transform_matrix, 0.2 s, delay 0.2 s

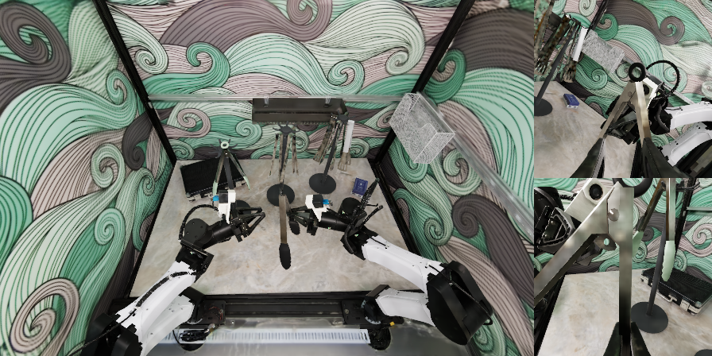R 244 -19 268, 22 97 -1, 97 -22 5, 7. L 215 82 315, 38 -91 18, -81 -23 54, 33. Camera -130 60 887, 65 0 -76, 0 -100 0
right matrix: -0.044 0.974 0.224 0.244 0.025 -0.223 0.974 -0.019 0.999 0.049 -0.014 0.268; gripper: 0.007
left matrix: 0.445 -0.811 0.379 0.215 0.349 -0.233 -0.908 0.082 0.825 0.536 0.179 0.315; gripper: 0.033

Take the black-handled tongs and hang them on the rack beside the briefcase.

right matrix: -0.226 0.966 0.126 0.224 -0.234 -0.180 0.956 -0.010 0.946 0.186 0.266 0.329; gripper: 0.000
left matrix: 0.505 -0.853 0.134 0.182 0.265 0.005 -0.964 0.078 0.822 0.522 0.229 0.331; gripper: 0.034
